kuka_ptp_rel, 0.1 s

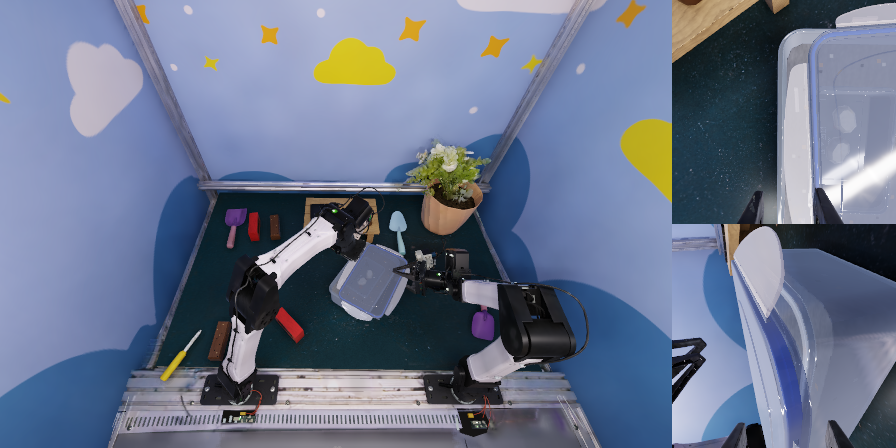R joints -1 92 33 12 -64 50, 308 -156 92, 32 88 -34, -19 -29 -94, 41. L joints -41 116 109 -63 -2 -5, 354 2 155, 28 -19 -94, -56 -83 0, 26. Camera -121 65 880, 63 -2 -78, -1 -100 2

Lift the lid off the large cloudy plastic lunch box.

R: GRIP(28.3)
L: PTP_REL {A1 0.00, A2 0.00, A3 0.00, A4 0.01, A5 0.05, A6 0.00}
L: GRIP(25.9)
